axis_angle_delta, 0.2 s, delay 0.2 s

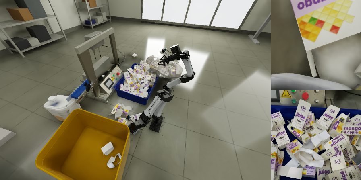R 143 -224 440, 85 -2 -53, 2 -100 7, 95. L 201 383 39, 63 2 -78, -11 -99 -11, 84. Camera -44 810 1017, 30 -65 -70, -91 -42 0

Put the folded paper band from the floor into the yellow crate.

right position: 0.0 0.0 0.0
left position: -0.1 0.3 -0.3; rotation: 0.30 0.66 0.69 2.0; gripper: 7.4
